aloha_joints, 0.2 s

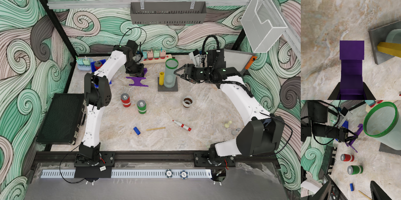R joints 10 81 71 -34 -42 27, 346 -126 263, 40 76 -51, 23 -62 -75, 59. L joints -20 136 127 -66 17 -6, 472 78 101, 13 -36 -92, -31 -90 31, 28. Camera -157 2 876, 51 2 -86, 0 -100 -2
[-0.356, 2.366, 2.218, -1.156, 0.293, -0.104, 0.29, 0.175, 1.418, 1.245, -0.594, -0.736, 0.479, 0.62]

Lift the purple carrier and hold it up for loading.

[-0.371, 2.283, 2.148, -1.113, 0.466, -0.163, 0.00, 0.126, 1.334, 1.101, -0.443, -0.909, 0.599, 0.61]
